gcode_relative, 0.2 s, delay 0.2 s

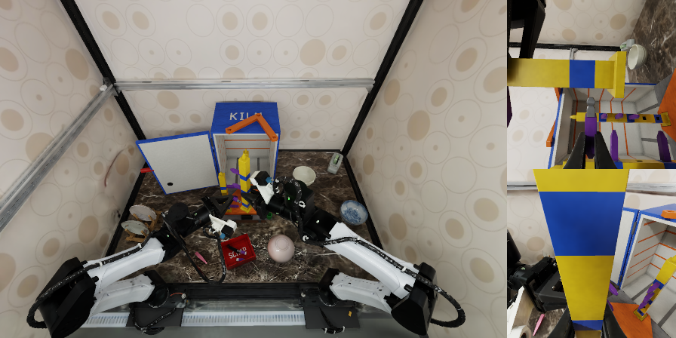R 236 -17 336, 53 83 -18, 84 -54 0, 22. L 259 47 258, 61 -79 -1, -3 -1 -100, 9. Camera -145 -36 907, 64 0 -77, -1 -100 0

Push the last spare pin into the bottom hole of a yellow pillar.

T1 G91 G1 X0.0 Y0.0 Z0.0 A0.0 B0.0 C0.0 S0.0
T2 G91 G1 X0.0 Y0.0 Z0.0 A0.0 B0.0 C0.0 S0.0
